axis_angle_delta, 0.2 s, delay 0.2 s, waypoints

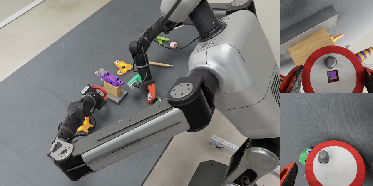R 272 -68 40, -39 23 -89, 69 -56 -45, 76. L 446 83 99, 28 -81 -51, 85 -4 52, 60. Camera -115 694 983, 34 -58 -74, -86 -50 0

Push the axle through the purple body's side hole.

right position: -0.2 0.2 -0.4; rotation: 0.66 -0.75 -0.01 0.6; gripper: 7.2
left position: 0.1 0.0 0.0; rotation: 0.50 -0.86 -0.08 0.2; gripper: 1.9
